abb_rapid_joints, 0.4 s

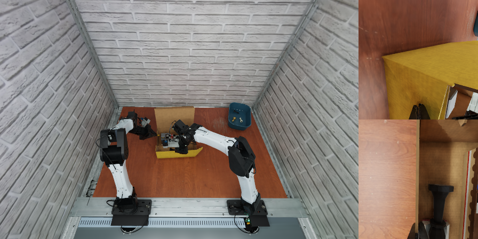R joints 48 120 98 -52 -15 -44, 285 72 93, -1 38 -93, 100 6 1, 2. L joints 6 116 80 -45 47 -6, 410 218 82, 17 -72 -67, 7 -67 74, 0. Camera -124 64 901, 63 -1 -78, 0 -100 1
T_ROB_R: MoveAbsJ [47.6,119.7,98.2,-52.0,-14.6,-44.0], vmax, fine, tool0;
T_ROB_R: g_MoveTo 2.5;
T_ROB_L: MoveAbsJ [6.0,116.3,80.1,-44.9,47.0,-6.5], vmax, fine, tool0;
T_ROB_L: g_MoveTo 0.0;

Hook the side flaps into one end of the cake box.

T_ROB_R: MoveAbsJ [47.9,121.8,95.4,-50.3,-14.3,-43.7], vmax, fine, tool0;
T_ROB_R: g_MoveTo 0.0;
T_ROB_L: MoveAbsJ [2.6,114.4,78.9,-41.7,48.0,-10.0], vmax, fine, tool0;
